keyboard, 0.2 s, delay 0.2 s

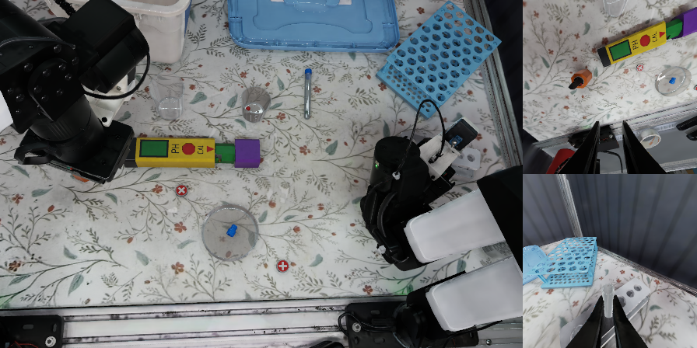R 365 617 292, 71 22 67, 68 2 -73, 12. L -147 535 202, 2 100 3, 95 -1 -32, 28. Camera 694, 11 93 35, 99 -11 0

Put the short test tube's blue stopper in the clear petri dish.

R> f3 s1 k1 l1 x12
